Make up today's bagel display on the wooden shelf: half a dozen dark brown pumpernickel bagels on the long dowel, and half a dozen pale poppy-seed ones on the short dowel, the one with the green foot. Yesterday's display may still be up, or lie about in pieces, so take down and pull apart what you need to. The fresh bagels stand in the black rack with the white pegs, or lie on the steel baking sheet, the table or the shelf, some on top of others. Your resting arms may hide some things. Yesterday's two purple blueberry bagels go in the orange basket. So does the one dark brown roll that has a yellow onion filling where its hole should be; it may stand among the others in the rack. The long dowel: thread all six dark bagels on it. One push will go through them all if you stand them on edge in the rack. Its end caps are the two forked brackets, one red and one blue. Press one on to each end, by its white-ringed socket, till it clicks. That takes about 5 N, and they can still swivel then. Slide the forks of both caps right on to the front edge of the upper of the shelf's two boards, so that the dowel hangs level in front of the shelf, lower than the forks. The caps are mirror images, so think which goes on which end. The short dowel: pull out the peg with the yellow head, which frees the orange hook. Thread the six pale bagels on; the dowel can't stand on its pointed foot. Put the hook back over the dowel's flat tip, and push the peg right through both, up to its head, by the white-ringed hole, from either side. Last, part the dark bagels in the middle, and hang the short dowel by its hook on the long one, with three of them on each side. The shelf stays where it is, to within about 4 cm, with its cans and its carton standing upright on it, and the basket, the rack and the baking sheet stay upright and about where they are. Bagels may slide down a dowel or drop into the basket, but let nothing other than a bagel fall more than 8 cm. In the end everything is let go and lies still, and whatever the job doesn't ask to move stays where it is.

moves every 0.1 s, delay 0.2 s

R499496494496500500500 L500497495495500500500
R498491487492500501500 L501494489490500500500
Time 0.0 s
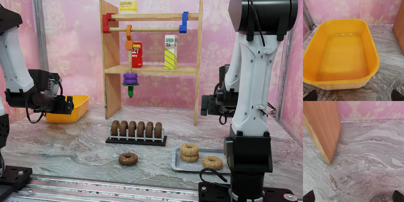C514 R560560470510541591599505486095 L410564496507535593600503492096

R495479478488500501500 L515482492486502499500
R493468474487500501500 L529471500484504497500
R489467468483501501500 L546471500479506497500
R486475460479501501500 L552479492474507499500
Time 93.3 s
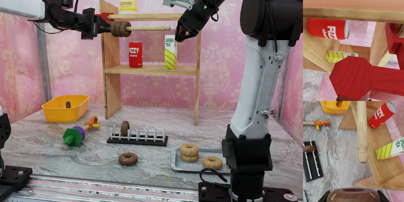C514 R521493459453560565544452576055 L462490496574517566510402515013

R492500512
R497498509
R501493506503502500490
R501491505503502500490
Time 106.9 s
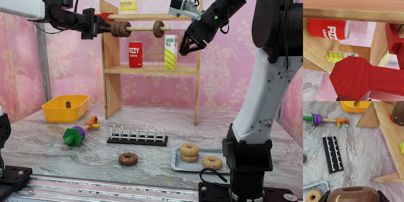C514 R525499441448561560542457580055 L462490496574517566510402515013

R494486556503507496490
R485497544501505498490
R480493530503504499490
R481489517504502500490
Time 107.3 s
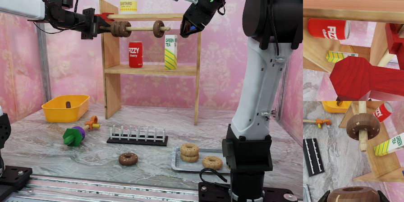C514 R523494458454562563543453577055 L462490496574517566510402515013

R483488513505502501490
R492493510503502501490
R497496507503502500490
R500495505503502500490
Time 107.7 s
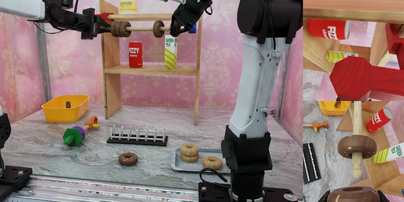C514 R517492461454561564543452577055 L462490496574517566510402515013

R500494504503502500490
R500494503503501501490
R500494503503501501490
R500495503
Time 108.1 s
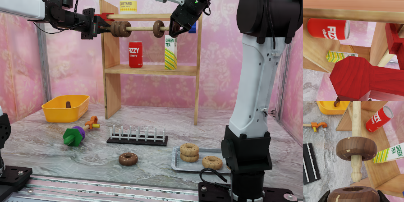C514 R517492462455562565543452576055 L462490496574517566510402515013

R500496502
R500497500
hold
hold
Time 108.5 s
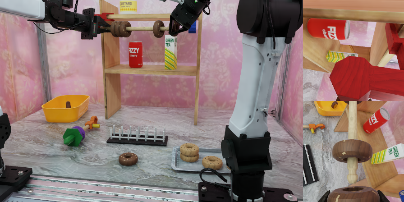C514 R517491463455560566544451575055 L462490496574517566510402515013

hold
R497500500
R495500501
R493500503
R492501505
R488501508
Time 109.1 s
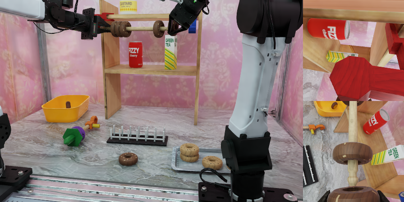C514 R516491462455560566544450575055 L462490496574517566510402515013

R483502512
R485501510
R483499509
R486498508
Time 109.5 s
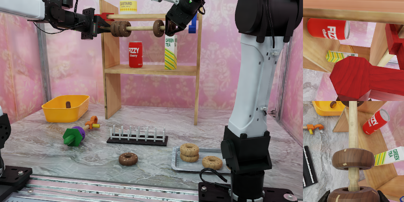C514 R512492465456561566544450575055 L462490495574517565509402515013

R487499509
R488499508
R490499507
R491499507
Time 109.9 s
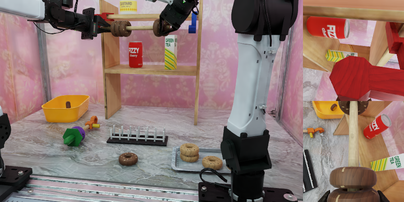C514 R509491466456560566544450575055 L463490495574517565509402515013

R490499507
R489499507
R491499507
R493499505
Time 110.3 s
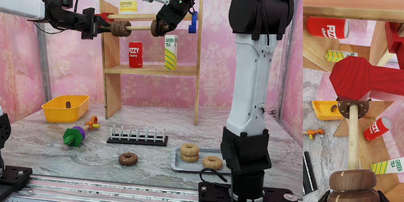C514 R507491468456561566544450575055 L463490495574517565509402515013

R495499504
R496498503
R496499503
R496498503
